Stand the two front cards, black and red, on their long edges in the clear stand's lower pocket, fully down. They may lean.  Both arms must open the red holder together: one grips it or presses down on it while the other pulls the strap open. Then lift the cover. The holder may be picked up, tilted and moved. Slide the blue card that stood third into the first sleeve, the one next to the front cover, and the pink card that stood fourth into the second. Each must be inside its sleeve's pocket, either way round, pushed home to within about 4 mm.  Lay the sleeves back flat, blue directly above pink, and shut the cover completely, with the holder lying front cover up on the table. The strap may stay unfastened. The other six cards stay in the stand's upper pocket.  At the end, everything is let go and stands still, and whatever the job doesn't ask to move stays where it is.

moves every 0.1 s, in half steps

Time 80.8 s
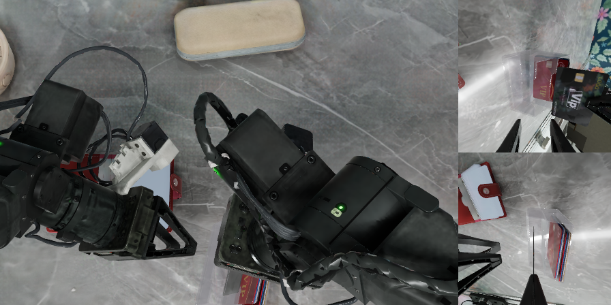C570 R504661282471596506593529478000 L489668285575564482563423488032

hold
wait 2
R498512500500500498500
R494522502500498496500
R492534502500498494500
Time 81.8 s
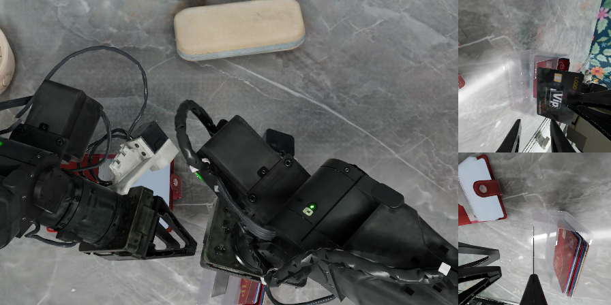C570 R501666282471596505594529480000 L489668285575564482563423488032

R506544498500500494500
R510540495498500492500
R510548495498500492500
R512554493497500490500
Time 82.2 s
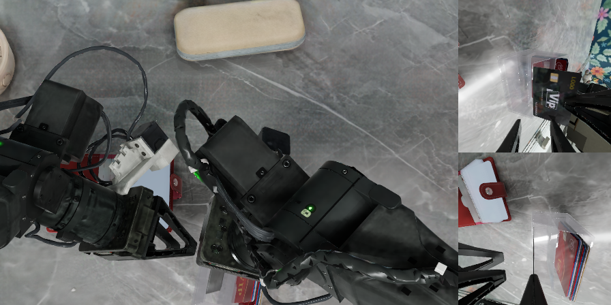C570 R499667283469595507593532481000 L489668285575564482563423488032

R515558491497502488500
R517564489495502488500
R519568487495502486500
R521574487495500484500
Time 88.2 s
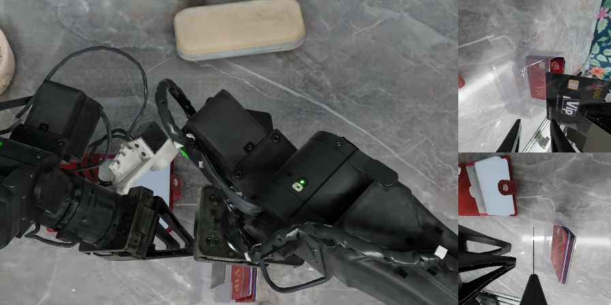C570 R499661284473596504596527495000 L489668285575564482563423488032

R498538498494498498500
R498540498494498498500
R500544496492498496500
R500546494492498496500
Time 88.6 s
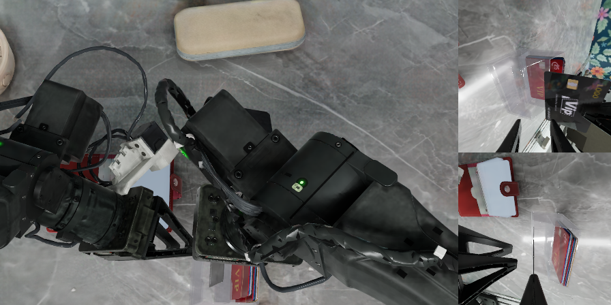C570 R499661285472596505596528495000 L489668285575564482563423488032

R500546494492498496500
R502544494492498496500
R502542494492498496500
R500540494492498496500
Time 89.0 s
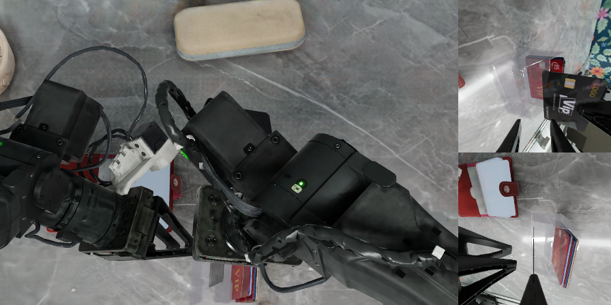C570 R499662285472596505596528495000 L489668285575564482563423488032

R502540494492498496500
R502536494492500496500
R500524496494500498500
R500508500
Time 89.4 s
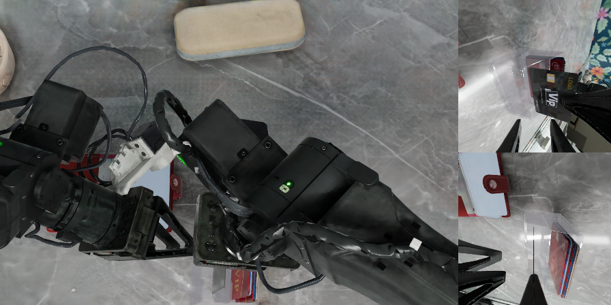C570 R499667284475597501597525495000 L489668285575564482563423488032

hold
hold
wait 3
R498508498
R496518498
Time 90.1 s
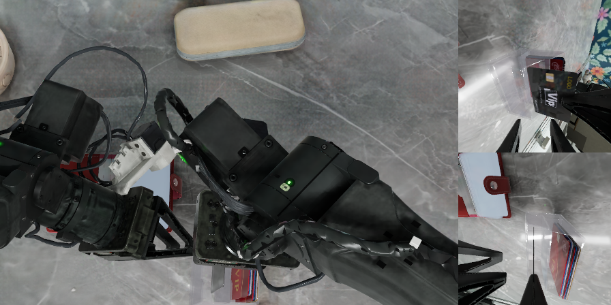C570 R499667284474597501596526495000 L489668285575564482563423488032

R494528496
R492532496
R492524498
R492524498
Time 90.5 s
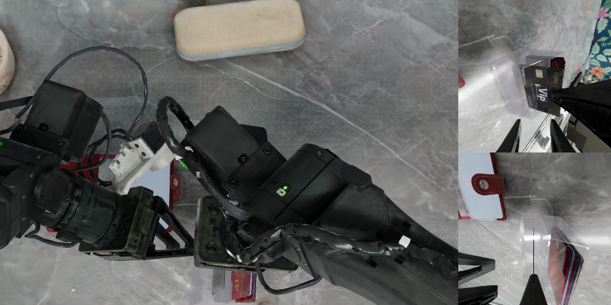C570 R499671284474597501596526495000 L489668285575564482563423488032

R492522498
R494518498
R494520498
R492520496
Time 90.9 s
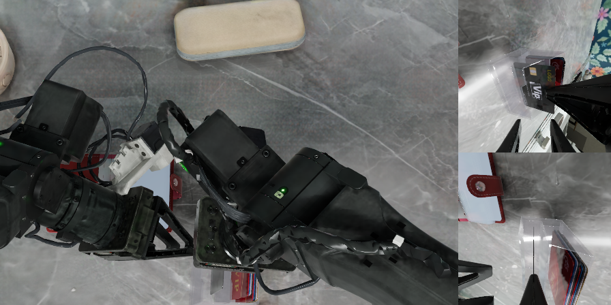C570 R498673284474596502596526495000 L489668285575564482563423488032

R494518496
R494520494
R492520494
R494518494
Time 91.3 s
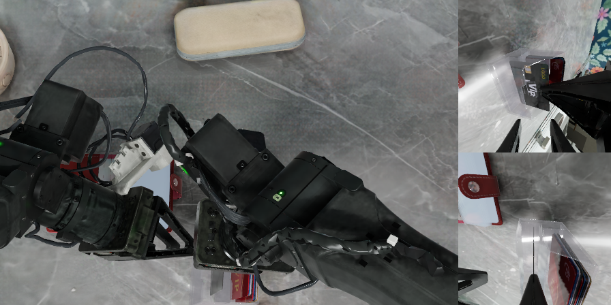C570 R498675284474596502596526495000 L489668285575564482563423488032

R494514494
R494508494
R494506494
R494506494
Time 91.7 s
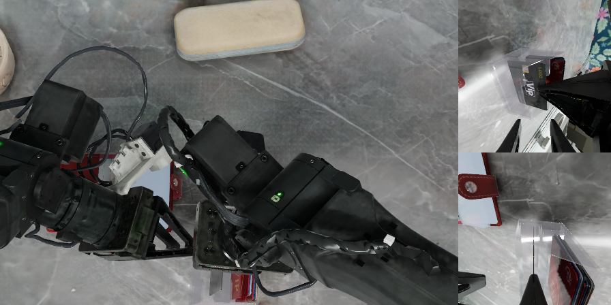C570 R498676284473596502596527495000 L489668285575564482563423488032

R496506494
R498506496
R500504498
hold
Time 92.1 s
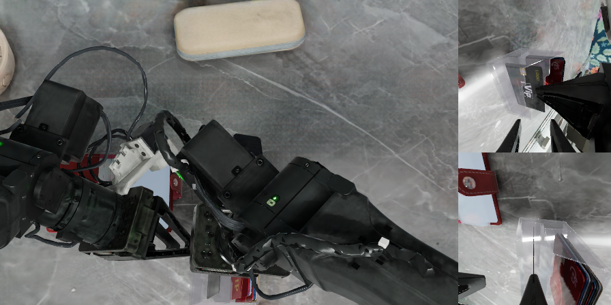C570 R497676284474596501596526494000 L489668285575564482563423488032

hold
R500500498500500498514
R500500498500500498510
R500500500500500500507
hold
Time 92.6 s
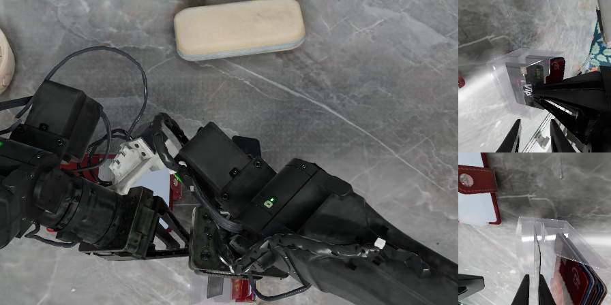C570 R497677283474597501596526494011 L489668285575564482563423488032

R502496502
R502496502
hold
R506488502
R508478502
R512470501
R512460501
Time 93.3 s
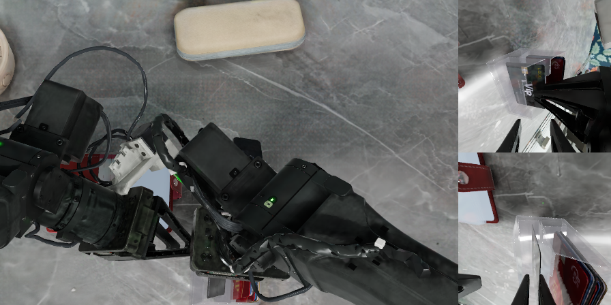C570 R498677283475597500597525494011 L489668285575564482563423488032

R514440501
R518422505
R520406507506498506507
R524402507506498506507
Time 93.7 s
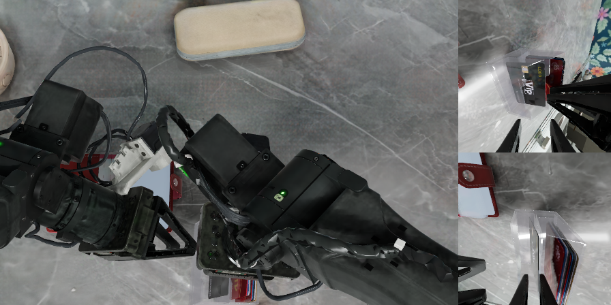C570 R500671282476597499597524494015 L489668285575564482563423488032

R532424502505502510509 L506512498500492500500
R538448496503504512505 L512526499500484500500
R544470493503506514507 L516532499502480500500
R539482492503506516500 L519526511506480500500
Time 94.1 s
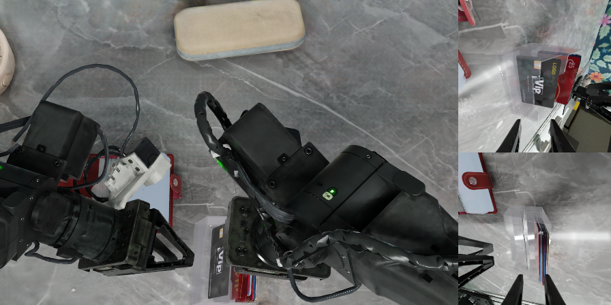C570 R507666281474596500596526490025 L488673282576564485564423496032

R526484497505504516500 L523518517510484499500
R508478502505502516500 L521508519510490499500
R504476506507500516500 L515502519510494499500
R504478504507500516500 L513498517510498501500
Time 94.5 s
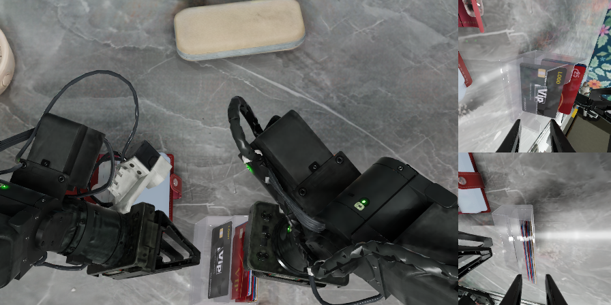C570 R510667281470595501595530488026 L490674283577564490564423499032

R512480503507502514500 L509498511508500500500
R512478503507502514500 L510498507508500500500
R510478505507502514500 L510498507508500500500
R506478506507500514500 L508498504506502500500
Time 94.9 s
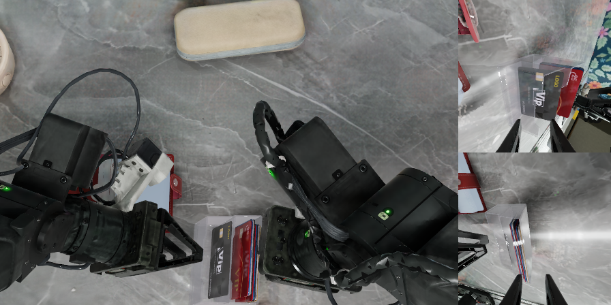C570 R513667280468595502594532486026 L491674284577564492564423498032

R502478506505500512500 L504500504
R498478506505498510500
R496476506506498508500
R496478506506498508500
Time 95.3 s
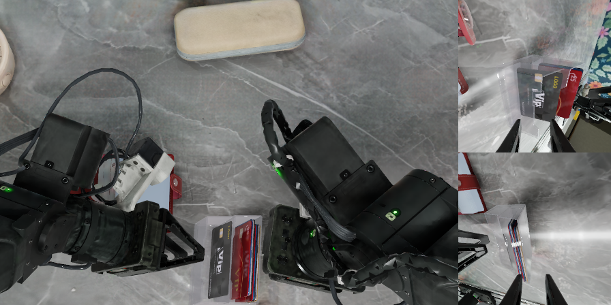C570 R514667280466594502593534485026 L491674284576564492564423497032

R496478506506498508500
R498480506506498508500
R498486504504498504500
R498494502
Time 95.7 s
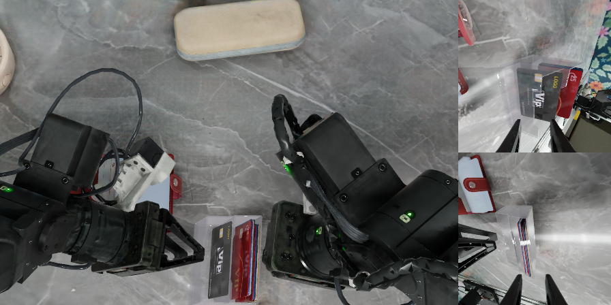C570 R513664281463593504592537487026 L491674284576564492564423497032

hold
hold
hold
hold
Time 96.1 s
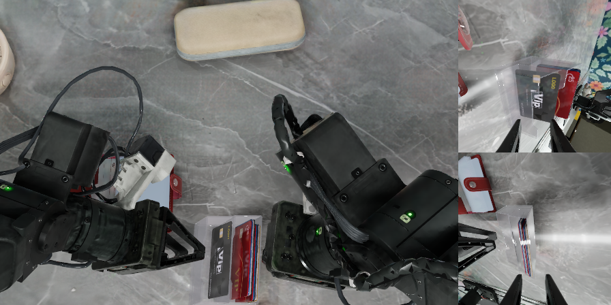C570 R513664281463593504592537487026 L491674284576564493564423496032

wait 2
L503508514
L504512528498504500500
L506518540
L504524538496506502500
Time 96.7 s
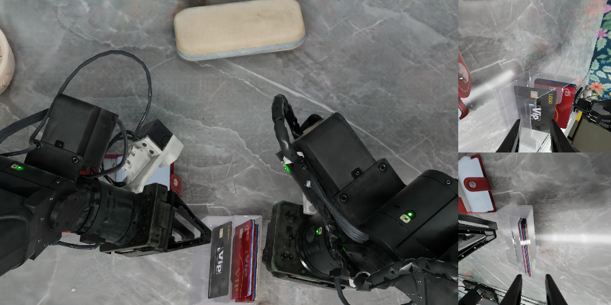C570 R513664281463593504592537487026 L493675290576564492564423493032

L505520516494506502500
L506512504494504500500
L508508492
R502504500 L513506491
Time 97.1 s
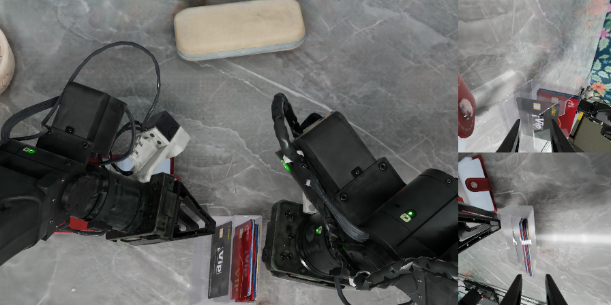C570 R513664281463593504592537487026 L494676292576565491564424492032

R502504500 L514506493
L518506493
L522506493
L522506497
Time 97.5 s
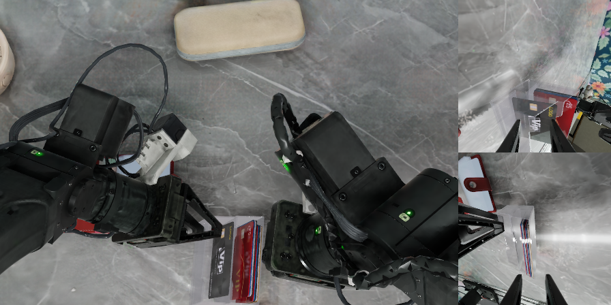C570 R513664281463593504592537487026 L496676291576564490564423492032

L522506497
L522508497
L504504494
L488500491
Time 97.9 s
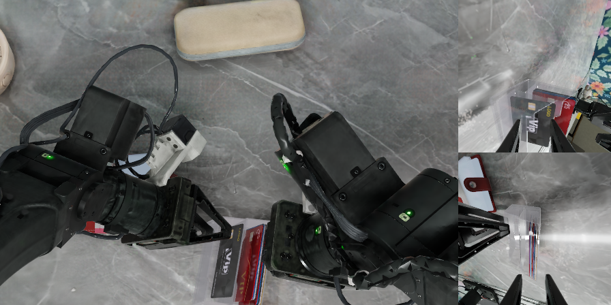C570 R513664281463593504592537487026 L499676291576564489563423492032

L483496483
L482492473
L484488465
L486482473
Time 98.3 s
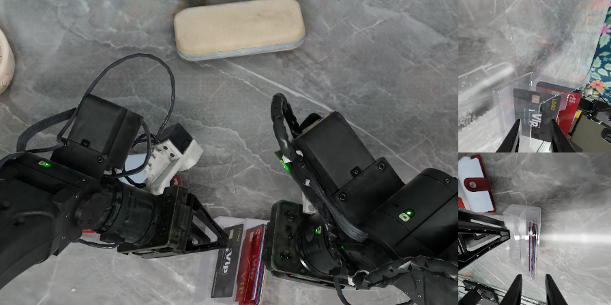C570 R513664281463593504592537487026 L498676288576564488564423493032

L489480477
L489484477
L487486473
L487486473
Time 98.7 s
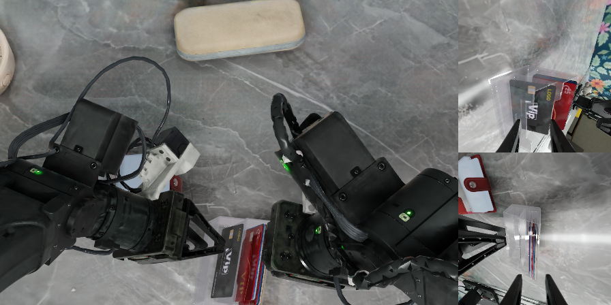C570 R513664281463593504592537487026 L497674286576564489564423493032

L487484473
L489488477
L491490483
L491494485
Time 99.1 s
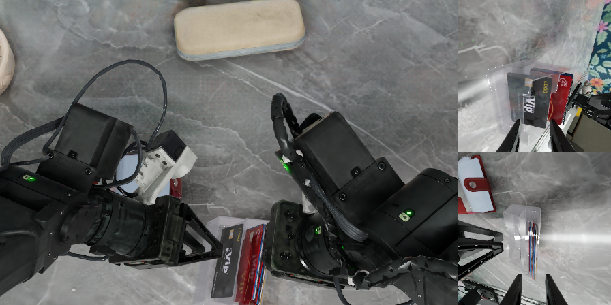C570 R513664281463593504592537487026 L496673285576564489563423492032

L491496487
L491496487
L493496488
L495496490
L496496494
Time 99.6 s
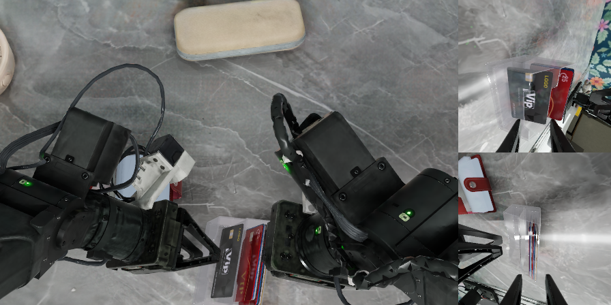C570 R513664281463593504592537487026 L496672283576564489564423493032

L498498496
hold
hold
hold
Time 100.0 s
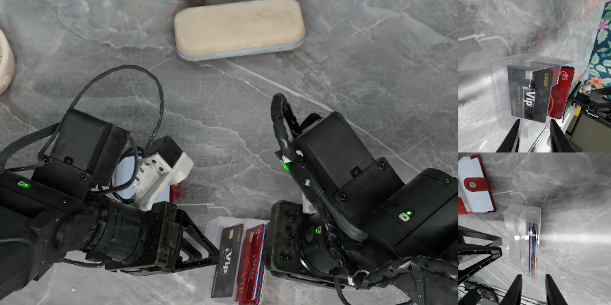C570 R513664281463593504592537487026 L495672283576564489564423494032

hold
R490516501500506500500 L500514506500510500500
R482530505500510500500 L497530510500520500500
R484530507500512500500 L499528512502520500500
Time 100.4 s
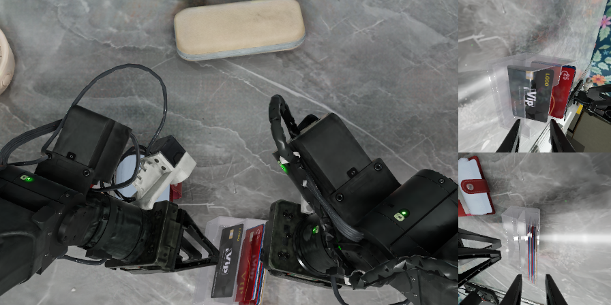C570 R513667281463593504592537485026 L495673283575565486564424491032

R484530505502510502500 L499536510500518498500
R484524507504506502500 L498536502498516498500
R484526507504504502500 L500534506500512496500
R484526507 L500532508500508496500
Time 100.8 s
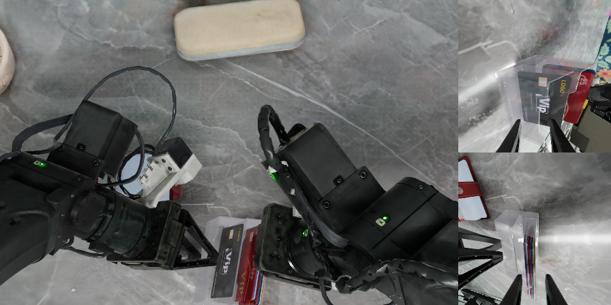C570 R511671282464593505592536483026 L495678284573565482564424487032

R486520503 L500526506498504496500
R490516503 L502518506
R490516503 L504516506
R492516502 L504516506
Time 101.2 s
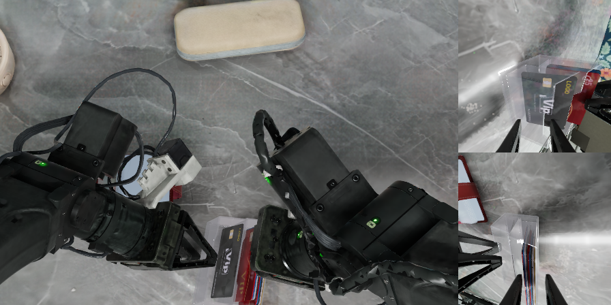C570 R510673282464593505591537483026 L495678284573565481564424487032

R492518500 L504516506
R492518502 L504516506
R490514501 L502512506
R492510502 L502502506
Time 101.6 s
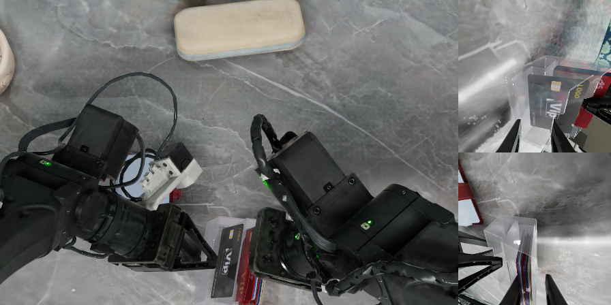C570 R510676282464593505591537483026 L495681283574564479563423488032

R492506500 L502496508
R494504500 L502496506
R494504498
R496504498
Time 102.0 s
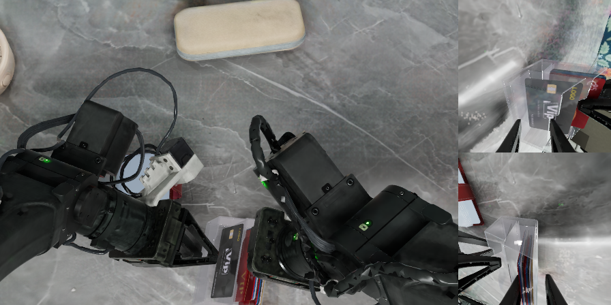C570 R510676282463593506591537483026 L495680285575564480562423486032

R496504498
hold
hold
hold
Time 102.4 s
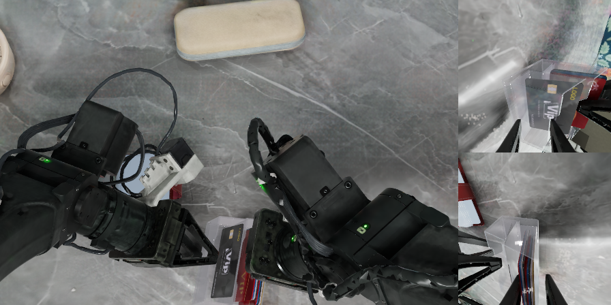C570 R509676282463593506591537483026 L495680285575564480562423486032

hold
hold
R508504498
R514506497
R520508497
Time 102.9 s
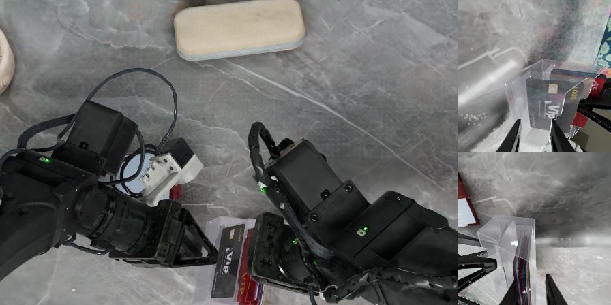C570 R510678282463593506591537482026 L495680285575564480562423486032

R522504499
R518498497
R518494497
R518488499 L498504500
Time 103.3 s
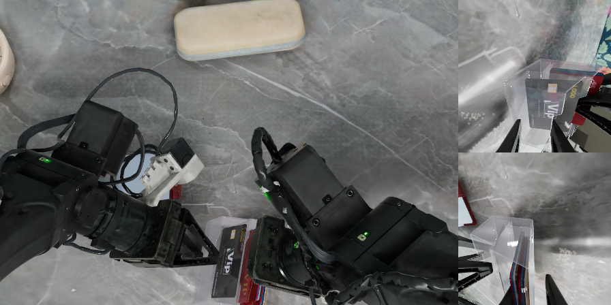C570 R510679281463593506591538483026 L495680284575563480561422486032

R518488499 L498504500
R520482497 L498504500
R522478497 L498504500
R522478495 L498504500
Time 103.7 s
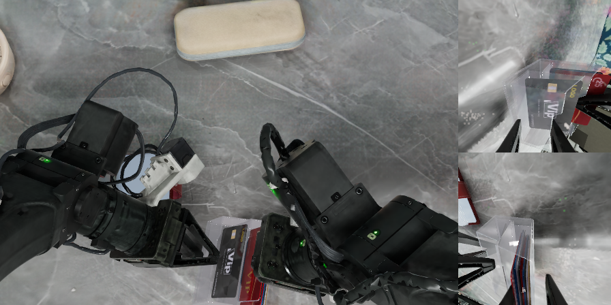C570 R511678282462592506591539484026 L495680284575563480561422486032

R520480493 L498504500
R520480493 L498504500
R520480493 L498504500
R520478495 L498504500
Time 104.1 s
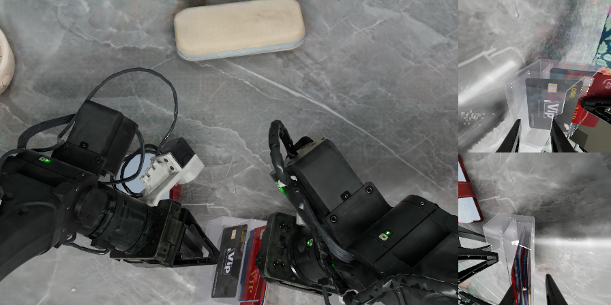C570 R512675281461592507590540484026 L495680284575563480561422486032

R520476497 L498504500
R518480497 L498504500
R516486499 L498504498
R514488499 L498504498
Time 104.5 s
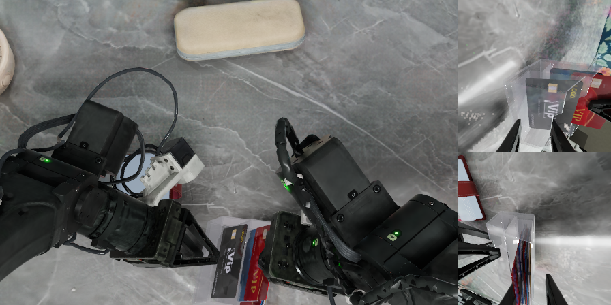C570 R513673281460592507590540484026 L495680284575563480561422487032

R512490499 L498504498
R512490499 L498504500
R512490499
R512492499
R510496499
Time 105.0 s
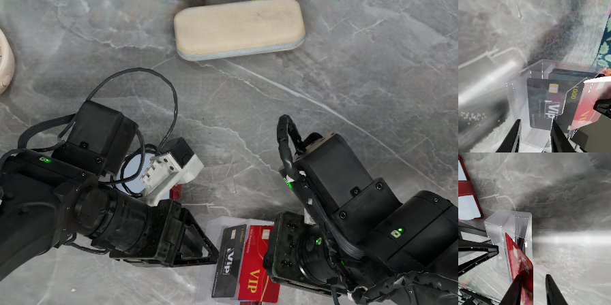C570 R514672281462592506591538483026 L495680285575564480562423486032

R504498502
R498500504
R494500504
R494502504
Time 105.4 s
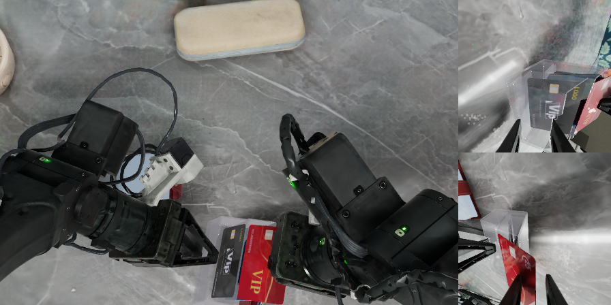C570 R515672280463593505591537483026 L495680285574564480563423486032

R496502504
R496502502
R496502502
R496502502
R496502502
R496502502
R496500502
R496500502
R494498504500500502491
R494496504500500502491
R492496504500502502490
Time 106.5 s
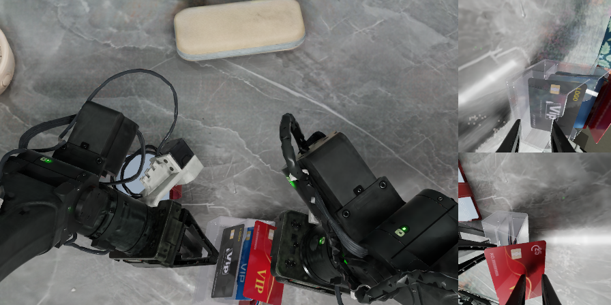C570 R515672281464593506591537483017 L495681285574564480563423487032

R488494501498500502494 L500496498
R486492501498500504493 L500496498
R482490503 L500496498
R480490503 L500496498
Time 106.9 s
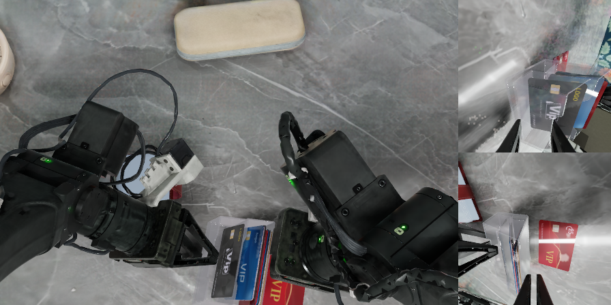C570 R515672282464593507591537483007 L495681285574564480563423487032

R476490501 L500496498
R476490499496500504493
R476490497496500502493
R478490499
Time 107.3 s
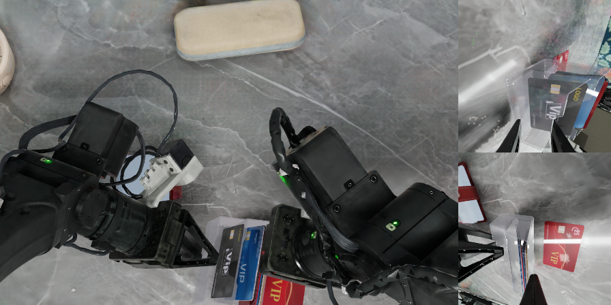C570 R513671282464593507591537483000 L495681284574564480562423487032

R480490497 L500496500
R484488497 L500496502
R484486495 L500496502
R488478495 L500496502
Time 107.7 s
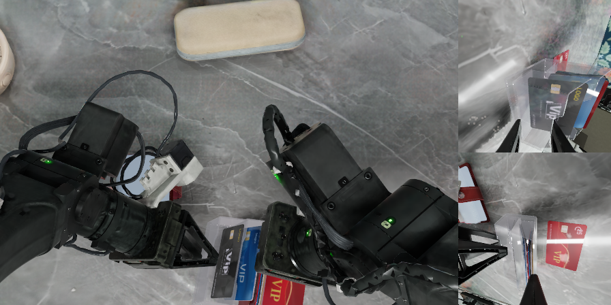C570 R512670283464593507592536483000 L495681284574564480562423487032

R492472496 L500496502
R498460494 L502480502
R502450492 L502464502
R502442492 L494444504
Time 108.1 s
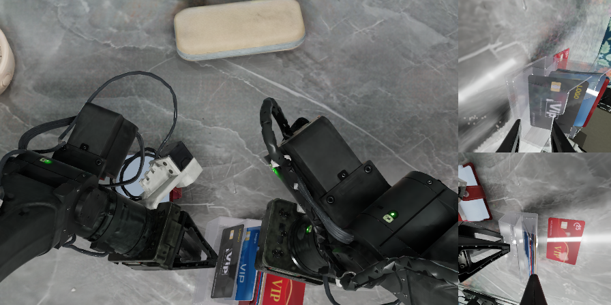C570 R512667282466594506592535482000 L494680283574564478563423489032

R500438492 L485424509
R482444495500500502500 L471422518508500498500
R470454496498498498500 L459432522508500498500
R470468496498500496500 L461452516
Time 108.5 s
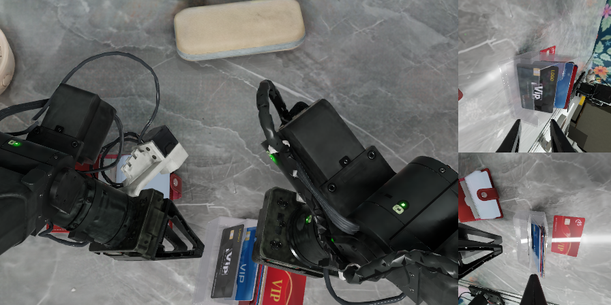C570 R512660283466594507592535483000 L491672285574564480563423487032

R466490492494500492500 L475470509
R472506490491502489500 L492478504
R474506495490502491500 L502480506
R476504497494502496500 L503480510506502496500
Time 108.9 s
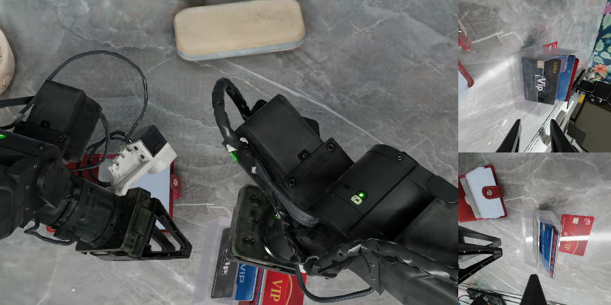C570 R506659283470595506594530483000 L488671284574564479563424488032

R480504495 L503480512506500496500
R480504493 L503480512506500496500
R478506495 L503482512
R476506497 L502486508
